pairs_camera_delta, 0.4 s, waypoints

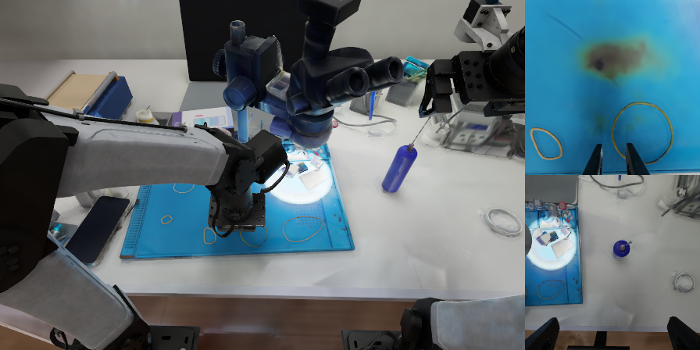R 287 -96 415, 1 25 97, 100 0 -1, 95. L -46 107 592, -1 52 86, 100 1 1, 22. Camera 552, -1 -66 -75

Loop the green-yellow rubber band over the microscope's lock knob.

L: position x=+1 y=+11 z=+20 rotation rx=+1.2 ry=+1.3 rz=-0.5 grip=-1
